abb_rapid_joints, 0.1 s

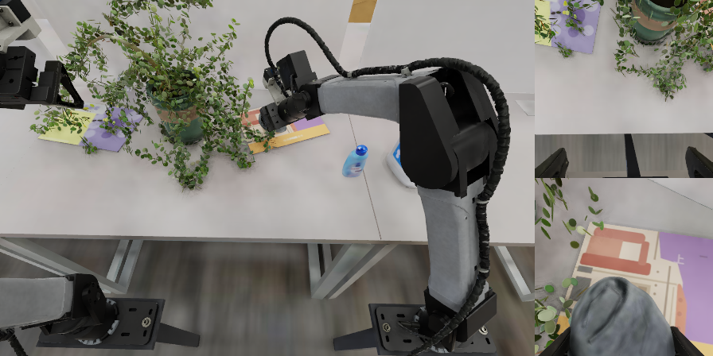R joints 30 128 97 -17 -1 -2, 508 -14 84, 57 35 -74, 53 -85 1, 72. L joints 13 77 97 -85 7 11, 272 352 311, 44 -2 -90, 1 -100 2, 93. Camera -47 -2 566, 58 1 -82, 2 -100 0
T_ROB_R: MoveAbsJ [29.8,128.0,97.0,-16.5,-1.2,-1.8], vmax, fine, tool0;
T_ROB_R: g_MoveTo 72.2;
T_ROB_L: MoveAbsJ [13.1,77.4,97.3,-84.8,6.7,10.7], vmax, fine, tool0;
T_ROB_L: g_MoveTo 93.2;

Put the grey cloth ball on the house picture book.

T_ROB_R: MoveAbsJ [28.1,137.0,110.4,-22.5,-0.2,-0.8], vmax, fine, tool0;
T_ROB_R: g_MoveTo 31.9;
